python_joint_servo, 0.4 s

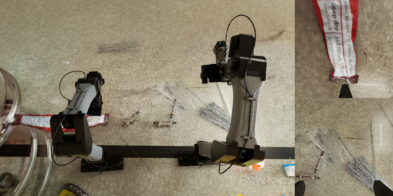R joints -12 76 98 -83 -7 -12, 273 -268 323, 49 2 -87, 2 -100 -1, 92. L joints 0 87 58 -64 -13 -91, 237 268 93, -5 23 -97, 100 2 -5, 0. Camera -128 19 922, 46 -2 -89, -6 -100 -1
right.servo_j([-0.208, 1.324, 1.706, -1.457, -0.121, -0.202])
right.gripper.move(0.092)
left.servo_j([0.001, 1.513, 1.014, -1.123, -0.227, -1.590])
left.gripper.move(0.000)

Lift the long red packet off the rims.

left.servo_j([0.065, 1.470, 0.934, -1.054, -0.288, -1.526])
left.gripper.move(0.079)
